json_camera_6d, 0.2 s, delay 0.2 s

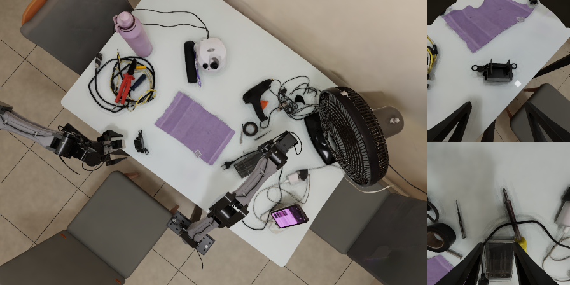R 237 48 1264, 13 1 99, 50 87 -8, 52. L -387 19 1265, 69 -7 72, 18 98 -8, 92. Camera 1320, 0 -7 -100
{"right": {"position": [0.237, 0.048, 1.264], "rotation": [0.859, -0.501, -0.106, 0.495, 0.865, -0.077], "gripper": 0.052}, "left": {"position": [-0.387, 0.019, 1.265], "rotation": [0.702, -0.183, -0.689, 0.182, 0.980, -0.075], "gripper": 0.092}}

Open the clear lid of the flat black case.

{"right": {"position": [0.243, 0.053, 1.295], "rotation": [0.861, -0.506, -0.052, 0.503, 0.862, -0.056], "gripper": 0.037}, "left": {"position": [-0.387, 0.019, 1.265], "rotation": [0.703, -0.183, -0.688, 0.181, 0.981, -0.076], "gripper": 0.092}}
